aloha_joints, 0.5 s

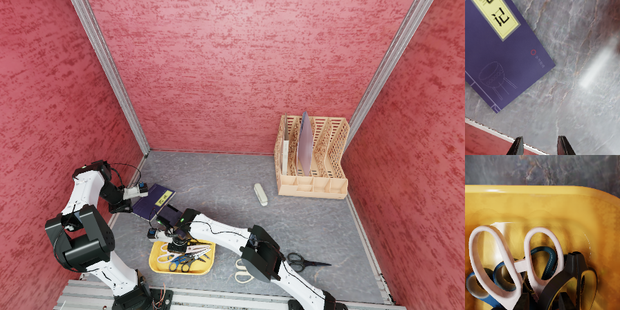R joints 68 142 127 -55 -12 -22, 175 229 49, -6 38 -92, 100 5 -4, 23. L joints 30 99 84 -75 10 89, 285 435 129, 7 -15 -99, -86 -51 1, 29. Camera -86 -17 862, 69 5 -72, 7 -100 0
[0.517, 1.729, 1.468, -1.317, 0.171, 1.559, 0.31, 1.193, 2.474, 2.210, -0.957, -0.201, -0.382, 0.25]

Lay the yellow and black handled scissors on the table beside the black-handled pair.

[0.517, 1.729, 1.468, -1.317, 0.171, 1.559, 0.32, 1.194, 2.475, 2.202, -0.954, -0.201, -0.381, 0.24]
